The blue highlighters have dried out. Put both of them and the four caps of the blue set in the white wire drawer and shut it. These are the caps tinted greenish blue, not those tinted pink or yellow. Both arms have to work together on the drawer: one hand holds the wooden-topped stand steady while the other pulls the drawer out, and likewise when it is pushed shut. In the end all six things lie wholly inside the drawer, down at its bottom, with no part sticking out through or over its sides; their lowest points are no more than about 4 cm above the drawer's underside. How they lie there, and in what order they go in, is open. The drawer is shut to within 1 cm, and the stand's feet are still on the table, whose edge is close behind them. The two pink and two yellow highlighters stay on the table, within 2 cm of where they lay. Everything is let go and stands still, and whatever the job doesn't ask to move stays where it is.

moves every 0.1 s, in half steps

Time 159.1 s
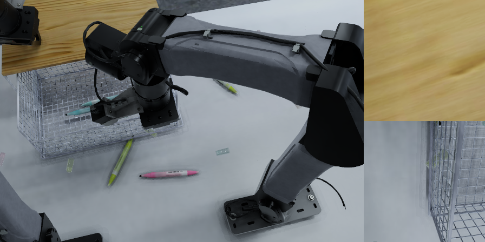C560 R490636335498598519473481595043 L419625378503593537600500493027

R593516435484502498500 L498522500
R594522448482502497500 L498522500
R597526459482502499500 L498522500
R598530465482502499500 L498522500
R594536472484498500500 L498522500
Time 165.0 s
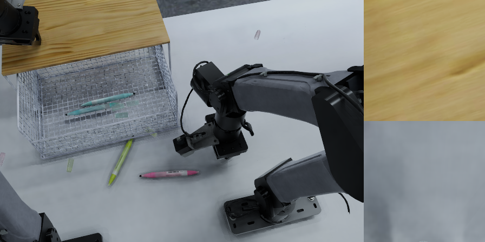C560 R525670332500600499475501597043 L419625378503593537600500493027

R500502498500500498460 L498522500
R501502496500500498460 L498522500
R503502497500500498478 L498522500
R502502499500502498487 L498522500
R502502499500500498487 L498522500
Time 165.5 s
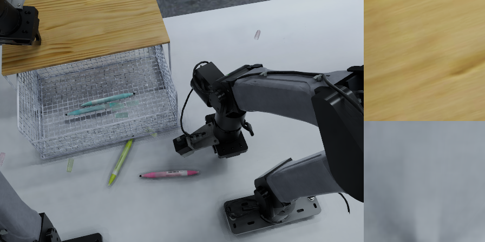C560 R525670332500600500475501597015 L419625378503593537600500493027

R502502499500500498487 L498522500
L498522500
L498522500
L498522500
L498522500
L498522500
L498522500
L498522500
L498522500
R481470493502500500490 L498522500
R458442487501500502490 L498522500
R430406484503502505490 L498522500
R414376490504506507490 L498522500
R406370497506510508490 L498522500
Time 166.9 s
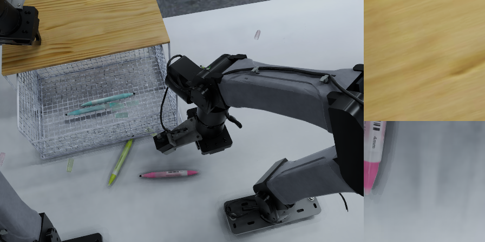C560 R512658331497600504470495595015 L419625378503593537600500493027

R408378497507512504490 L498522500
R424406505508514500490 L498522500
R436430515510514494490 L498522500
R448444526516514494490 L498522500
R463454526516510494490 L498522500
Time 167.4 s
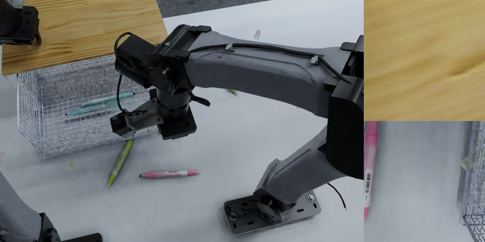C560 R494643332493599510472489595015 L419625378503593537600500493027

R458456535519508497490 L498522500
R452454543521508497490 L498522500
R436450550523506500490 L498522500
R448456542520506501490 L498522500
R451470547516506500490 L498522500
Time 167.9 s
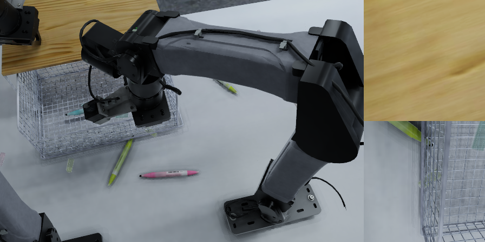C560 R483637338493598519473480594015 L419625378503593537600500493027

R449482555515506498490 L498522500
R434488566515504500490 L498522500
R449488555512504501490 L498522500
R452500558512504503490 L498522500
R452510566512504503490 L498522500
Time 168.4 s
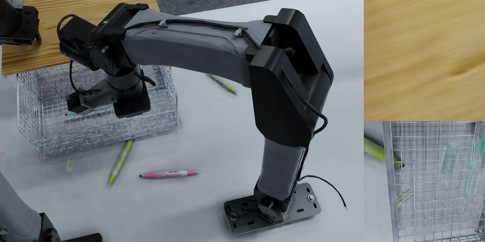C560 R474640345496598521473479594015 L419625378503593537600500493027

R449518570510502502490 L498522500
R456534574509502504490 L498522500
R465538572507502506490 L498522500
R473524559509500506490 L498522500
R474524553507498506490 L498522500
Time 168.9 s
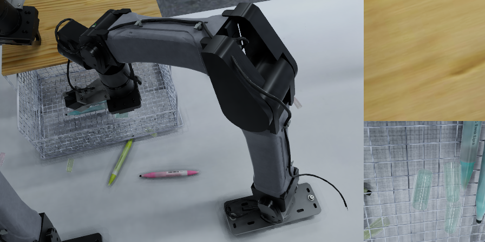C560 R469650353499598520475480595015 L419625378503593537600500493027

R476522547506498508490 L498522500
R478526546504498507490 L498522500
R481526543503500505490 L498522500
R485516533503498505490 L498522500
R486512530 L498522500
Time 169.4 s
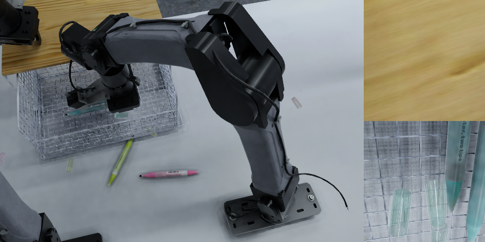C560 R468655357498598521475480595015 L419625378503593537600500493027

R487508528503498505490 L498522500
R487512528 L498522500
R489516526 L498522500
R489514526499500504490 L498522500
R489510526 L498522500
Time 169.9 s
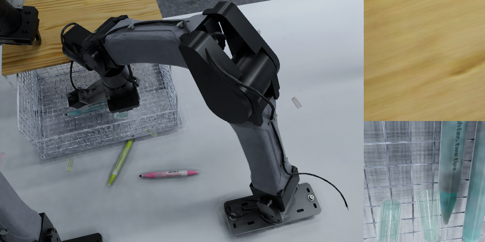C560 R467658359499598521474480595015 L419625378503593537600500493027

R488510524497500503490 L498522500
R486504521497498505514 L498522500
R487502519499498506514 L498522500
R488502515497498503512 L498522500
R487498517 L498522500
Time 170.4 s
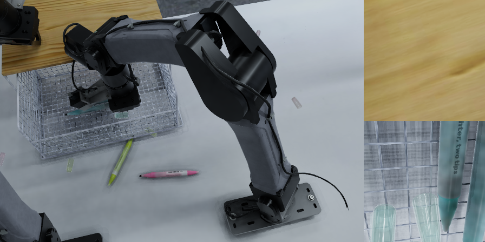C560 R467660359499598519474481595027 L419625378503593537600500493027

R487496517 L498522500
R487492519500498506500 L498522500
R488490515502500507500 L498522500
R493494511 L498522500
R495496505 L498522500
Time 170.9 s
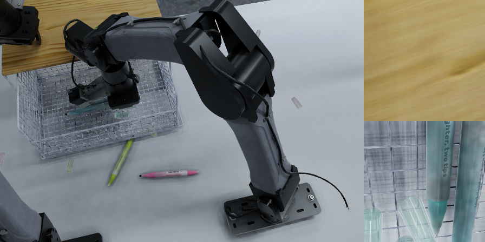C560 R466660361497598519474481595027 L419625378503593537600500493027

R495496503 L498522500
R495498503 L498522500
L498522500
L498522500
L498522500
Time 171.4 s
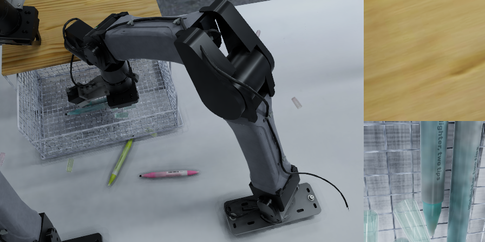C560 R466659362496598519474480595027 L419625378503593537600500493027

L498522500
R505474487502500499500 L498526500
R509448473506500500500 L498528500
R509444473 L498528500
R513418466508502502500 L498530500
R516400454510502502500 L498532500494498499500
R517404457510502501500 L499534498494498499500
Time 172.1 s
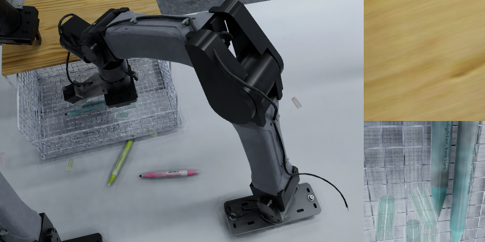C560 R465652358494598520474479594027 L419625378503592538600500493027

R521402458517502504500 L499534498494498499500
R525406459521504505500 L499534498492498498500
R531420450533506506479 L499534498492498498500
R536436439541506508479 L499534498492498498500
R536458431550508507491 L499534498492498498500
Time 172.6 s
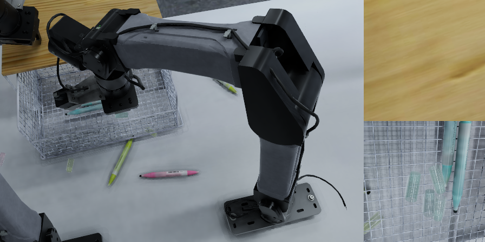C560 R468639347488594533472465589003 L419625378503592539600500493027

R525464434555510510500 L499534496490498498500
R512478443560512515500 L499534496490498498500
R507494450563516518500 L499534496490498498500
R501510463562516522500 L499534496490498498500
R495512478560518526500 L499534496490498498500
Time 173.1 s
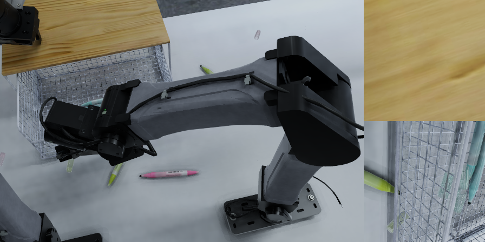C560 R469643331485580558469441575003 L419625378503592539600500493027

R496504493553516528500 L499534496490498498500
R493500511539516524500 L499534496490498498500
R495506521528514520500 L499534496490498498500
R498512524519512513500 L499534496490498498500
R503516519516510508500 L499534496490498498500
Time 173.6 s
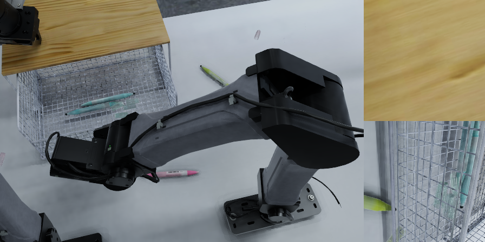C560 R467647330480570569477429566003 L419625378503592539600500493027

R506514516515508506500 L499534496490498498500
R507512514513508505500 L499534496490498498500
R509510515513508505500 L499534496490498498500
R508510517514508503500 L499534496490498498500
R510510517512508503500 L499534496490498498500
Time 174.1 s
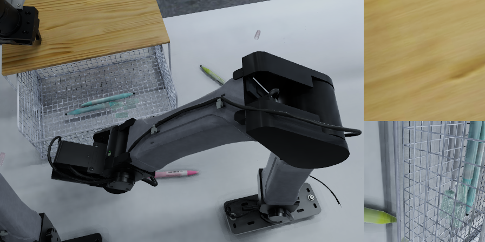C560 R466650330479569569479428566003 L419625378503592539600500493027

R513506516512508503500 L499534496490498498500
R517500515512506501500 L499534496490498498500
R517498515512506501500 L499534496490498498500
R517498515512506501500 L499534496490498498500
R517496515512506501500 L499534496490498498500
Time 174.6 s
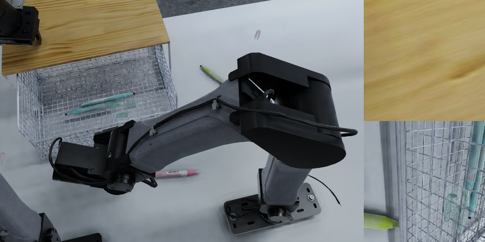C560 R465651330479568570479427565003 L419625378503592539600500493027

R517496515513506499500 L499534496490498498500
R515494512511506499500 L499534496490498498500
R508490510508504502500 L499534496490498498500
R505492505504504501500 L499534496490498498500
R503494503 L499534496490498498500
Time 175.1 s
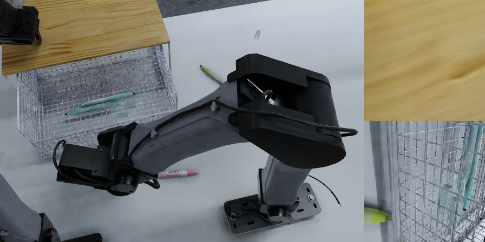C560 R467651332481565573480424562003 L419625378503592539600500493027

R500496500 L499534496490498498500
L499534496490498498500
L499534496490498498500
L499534496490498498500
L499534496490498498500
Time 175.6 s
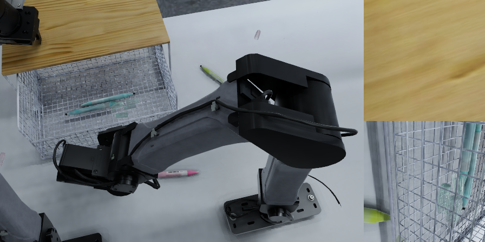C560 R467651332481565574481424562003 L419625378503592539600500493027

L499534496490498498500
L499534496490498498500
L499534496490498498500
L499534496490498498500
R498496500 L499534496490498498500
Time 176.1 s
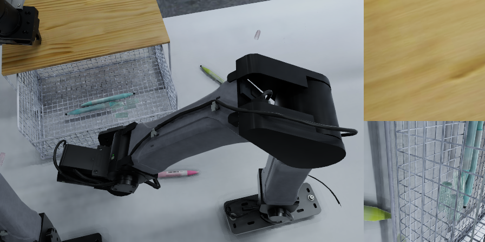C560 R468651332482565574480424562003 L419625378503592539600500493027

R496496499 L499534496490498498500
R496496499 L499534496490498498500
L499534496490498498500
L499534496490498498500
L499534496490498498500
L499534496490498498500
R494500525 L499534496490498498500
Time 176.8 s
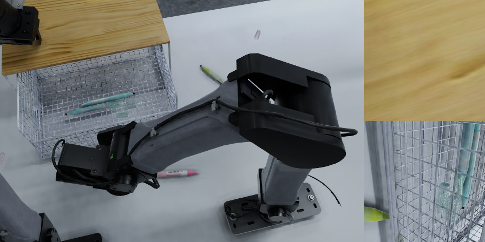C560 R467651332482565574481424562003 L419625378503592539600500493027

R485500552 L499534496490498498500
R477500573 L499534496490498498500
R462502575499494504500 L499534496490498498500
R455504577501492504500 L499534496490498498500
R453508579501490502500 L499534496490498498500
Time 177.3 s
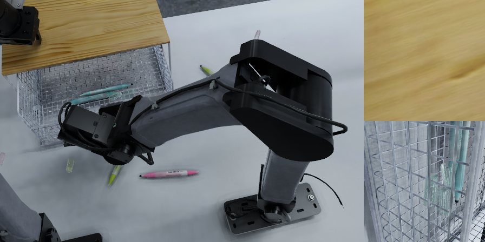C560 R467650346485566574484425564003 L419625378503592539600500493027

R451510578501490502500 L499534496490498498500
R451510578501488502500 L499534496490498498500
R458510553501488502500 L499534496490498498500
R459510547501488502500 L499534496490498498500
R460510542500490502500 L499534496490498498500
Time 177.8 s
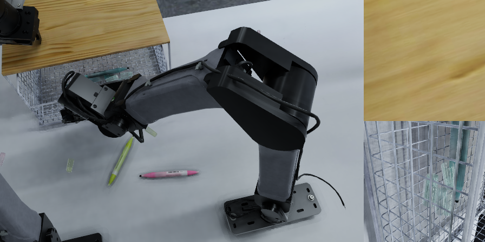C560 R463650359485566574483425564003 L419625378503592539600500493027

R460510545500490502500 L499534496490498498500
R463510538501492504500 L499534496490498498500
R465510530501492504500 L499534496490498498500
R466510527501492504500 L499534496490498498500
R466510527501492504500 L499534496490498498500
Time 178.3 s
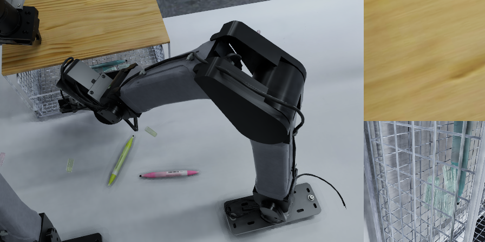C560 R461650365485566573482425564003 L419625378503592539600500493027

R469510525501492504500 L499534496490498498500
R469510523501492504500 L499534496490498498500
R471512524500492506500 L499534496490498498500
R469512525500492506500 L499534496490498498500
R470512519500492506500 L499534496490498498500
